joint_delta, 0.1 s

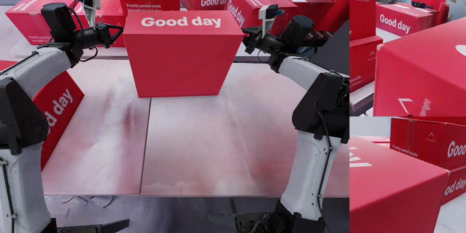R joints -13 140 120 24 -62 -6, 647 -306 269, 66 75 3, 74 -66 15, 0. L joints -1 140 126 8 51 -6, 652 159 273, 61 -79 -7, -77 -61 17, 0. Camera 69 -4 555, 54 -6 -84, -6 -100 3

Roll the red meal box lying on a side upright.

R520513494508521495500 L479502503499491499500
